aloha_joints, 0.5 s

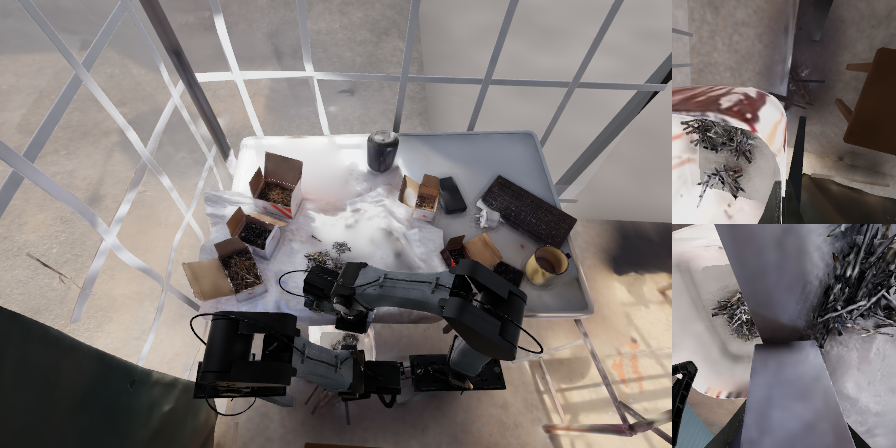R joints 64 96 56 -52 3 -13, 126 -19 35, 3 -7 -100, 97 -23 5, 44. L joints -94 102 40 -24 -11 -9, 11 -16 -38, 18 -10 -98, -98 -10 -16, 3. Camera -105 26 906, 50 -1 -87, -3 -100 -1
[-1.642, 1.772, 0.705, -0.415, -0.184, -0.159, 0.03, 1.113, 1.682, 0.979, -0.915, 0.059, -0.224, 0.47]

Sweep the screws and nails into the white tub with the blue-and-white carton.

[-1.643, 1.772, 0.705, -0.415, -0.184, -0.159, 0.00, 0.979, 1.676, 1.120, -1.007, 0.058, -0.341, 0.46]
